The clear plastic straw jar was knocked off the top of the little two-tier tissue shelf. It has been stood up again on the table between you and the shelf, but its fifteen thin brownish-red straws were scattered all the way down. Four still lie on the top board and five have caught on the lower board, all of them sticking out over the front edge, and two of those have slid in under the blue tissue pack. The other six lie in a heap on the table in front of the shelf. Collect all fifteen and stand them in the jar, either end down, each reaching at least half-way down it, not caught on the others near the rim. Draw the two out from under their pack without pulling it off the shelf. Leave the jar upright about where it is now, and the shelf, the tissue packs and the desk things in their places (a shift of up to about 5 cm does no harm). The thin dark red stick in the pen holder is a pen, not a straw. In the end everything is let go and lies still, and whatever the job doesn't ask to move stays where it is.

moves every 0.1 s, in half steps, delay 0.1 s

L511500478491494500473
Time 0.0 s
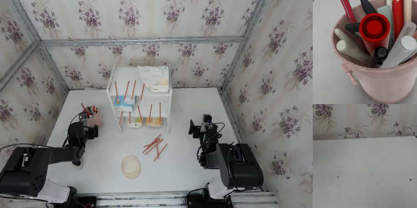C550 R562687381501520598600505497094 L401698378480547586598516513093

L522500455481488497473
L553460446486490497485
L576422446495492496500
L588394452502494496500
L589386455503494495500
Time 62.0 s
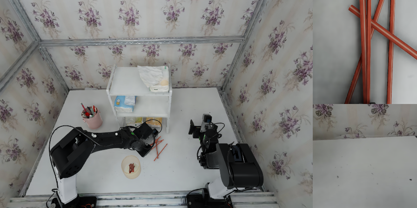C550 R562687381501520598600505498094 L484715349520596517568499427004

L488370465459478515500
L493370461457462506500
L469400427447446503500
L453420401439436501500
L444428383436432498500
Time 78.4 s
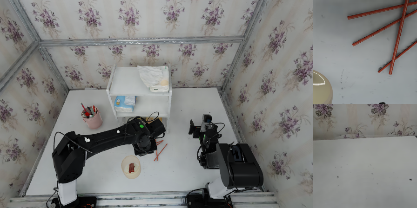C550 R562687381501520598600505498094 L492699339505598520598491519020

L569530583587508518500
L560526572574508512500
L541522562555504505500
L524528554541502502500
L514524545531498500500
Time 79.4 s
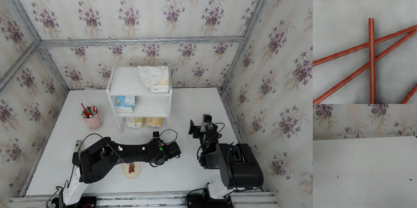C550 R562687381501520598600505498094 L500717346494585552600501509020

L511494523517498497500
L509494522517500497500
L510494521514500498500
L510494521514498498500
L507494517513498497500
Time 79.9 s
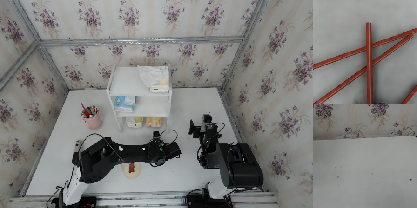C550 R562687381501520598600505498094 L501717348495584554600500509020

L506494514510498498500
L505496509505500498500
L502496505
L501496503
L499496502
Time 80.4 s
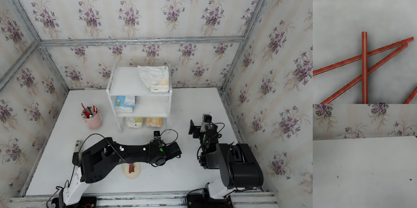C550 R562687381501520598600505498094 L502717349495582557600499509020

hold
hold
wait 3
L500496500500500500485
L501496498500500500485
L501498498500500500493
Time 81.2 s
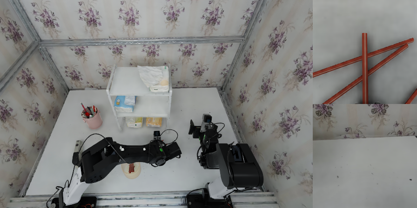C550 R562687381501520598600505498094 L501717349495581558600500509003

hold
hold
hold
L487484480486500506500
L472470462471502513500
L481434453454500507500
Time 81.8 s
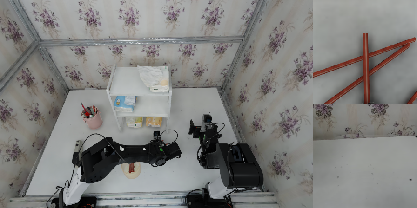C550 R562687381501520598600505498094 L500717348492583555600504509003

L496402449443498494500
L498372445435490477500
L485358439430484470500
L455368415424482469500
L435380397421480470500
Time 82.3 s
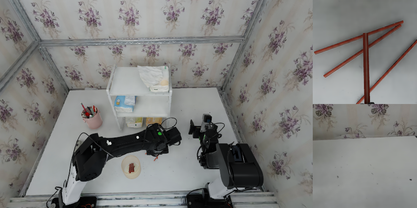C550 R562687381501520598600505498094 L499696342501597525599496513003

L423392384420480472500
L421396385421478470500
L426408397428478474500
L433418409436480475500
L451436427450484480500
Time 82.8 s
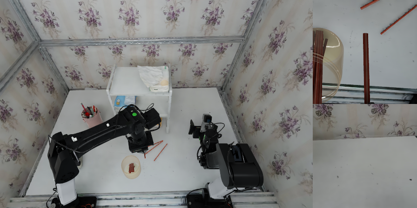C550 R562687381501520598600505498094 L484677328516598488595488529003

L465448440460486482500
L482466455472492489500
L494476468479496492500
L499484475486498493500
L501484480489498495500
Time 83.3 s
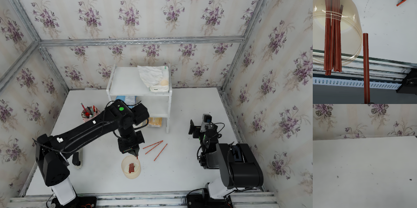C550 R562687381501520598600505498094 L480672323522595476593488536003

L501486485492498494500
L501486485492498494500
L499486488494498495500
L498488490
L498492495
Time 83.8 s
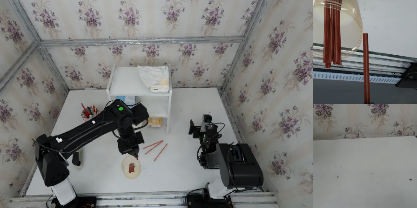C550 R562687381501520598600505498094 L480671321524593473592487537003

hold
hold
hold
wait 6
L489500486490498493500
L477498469478498487500
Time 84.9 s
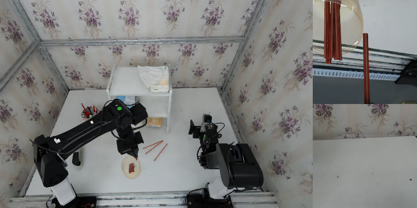C550 R562687381501520598600505498094 L479671320524593472592487537003

L466516470472496484500
L466530479474498480500
L476558499476500486500
L491574518479502488500
L504572529484504488500
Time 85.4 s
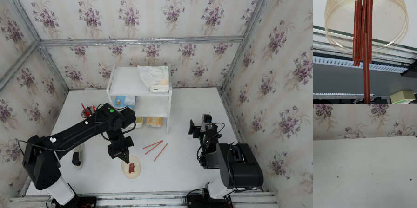C550 R562687381501520598600505498094 L470678317530585457589491546003

L508574529485504490500
L506560523487504494500
L507548517489504495500
L506528510494504495500
L507518504494504495500
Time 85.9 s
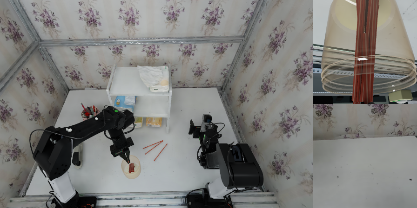C550 R562687381501520598600505498094 L469689322531581451588494546003

L507510499495504496500
L507510499495504497500
L505510498
L505510498
L504506500
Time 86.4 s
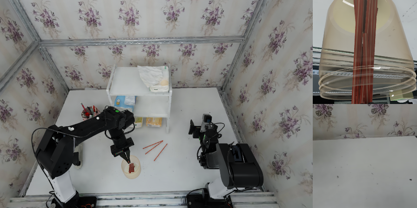C550 R562687381501520598600505498094 L470690322531580450589494545003

L504502500
hold
hold
hold
hold
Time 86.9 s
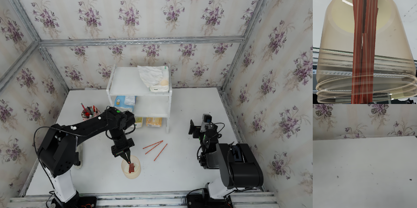C550 R562687381501520598600505498094 L470691322532580448589493545003

hold
L496482500502504501539
L488466496504508502539
L492456512521522499522
L495454524535534497500
L507464546553550493500
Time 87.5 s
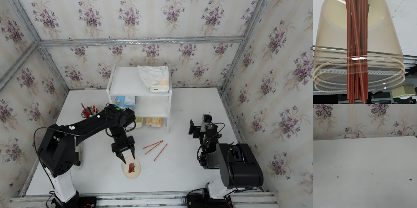C550 R562687381501520598600505498094 L471686325531582452591488539041

L516476559565562490500
L525496570573568487500
L534514581578570487500
L542532587580572486500
L549540591583572485500
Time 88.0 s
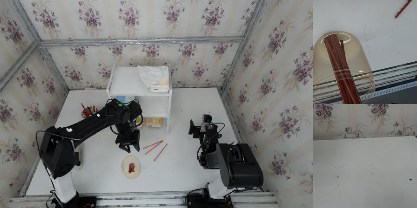C550 R562687381501520598600505498094 L476685336526594476596472493041

L554550589583574485500
L556556586583574485500
L557552584584572483500
L561548584585572482500
L557544575578566483500
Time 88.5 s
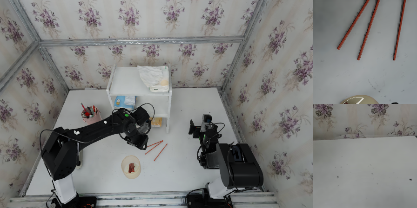C550 R562687381501520598600505498094 L484699346528596501579478442041

L554536567573560483500
L544532555562548484500
L536534544551536487500
L529534536538524490500
L527540531528514494500
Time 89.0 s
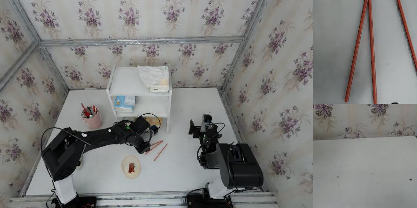C550 R562687381501520598600505498094 L488710351536592517556493418041

L523536527521508495500
L518530522516504495500
L512524517513502495500
L509522513511500496500
L507516512510500498500
